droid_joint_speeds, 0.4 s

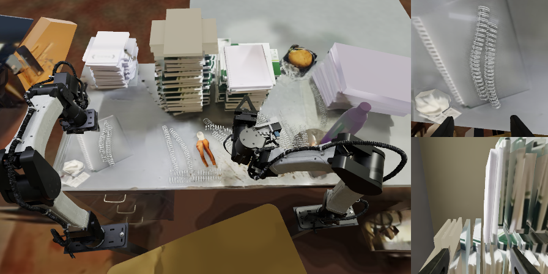R joints 62 98 51 55 75 82, 325 -139 249, 97 -23 3, 3 -2 -100, 59. L joints 1 99 88 -72 0 -2, 345 407 147, 13 1 -99, 6 -100 0, 54. Camera -144 24 911, 48 -3 -88, -9 -100 -1

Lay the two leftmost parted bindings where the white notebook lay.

[0.00, 0.00, 0.00, 0.00, 0.00, 0.00, 0.36, 0.00, -0.01, 0.00, -0.01, 0.00, 0.00, 0.42]
